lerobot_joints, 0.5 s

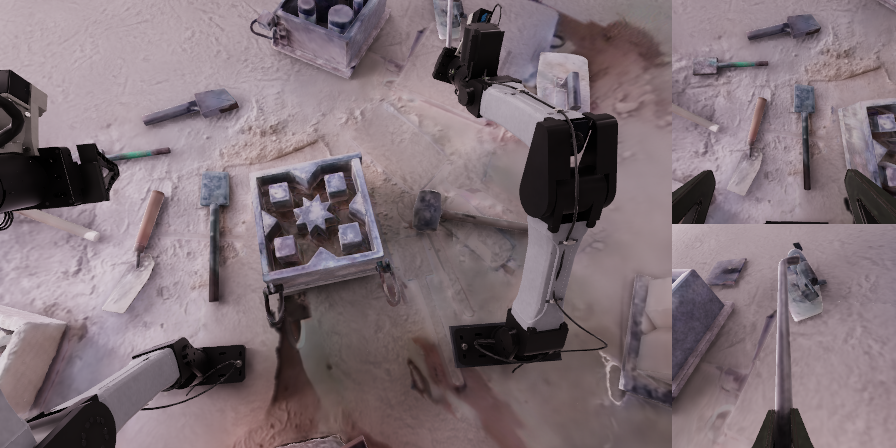R joints 4 136 99 3 6 19, 642 -285 100, 83 -5 -56, -21 -95 -22, 11. L joints 14 78 101 -84 6 10, 278 360 348, 49 1 -87, 3 -100 1, 92. Camera 60 26 773, 28 -2 -96, -7 -100 0
{"right_j1.pos": 4.0, "right_j2.pos": 136.5, "right_j3.pos": 99.3, "right_j4.pos": 3.0, "right_j5.pos": 6.4, "right_j6.pos": 19.4, "right_grip.pos": 12, "left_j1.pos": 13.8, "left_j2.pos": 77.5, "left_j3.pos": 100.5, "left_j4.pos": -84.0, "left_j5.pos": 6.4, "left_j6.pos": 10.4, "left_grip.pos": 100}

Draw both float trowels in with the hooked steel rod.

{"right_j1.pos": 5.1, "right_j2.pos": 137.1, "right_j3.pos": 100.3, "right_j4.pos": 2.2, "right_j5.pos": 6.2, "right_j6.pos": 20.6, "right_grip.pos": 0, "left_j1.pos": 13.8, "left_j2.pos": 77.5, "left_j3.pos": 100.5, "left_j4.pos": -84.0, "left_j5.pos": 6.4, "left_j6.pos": 10.4, "left_grip.pos": 100}
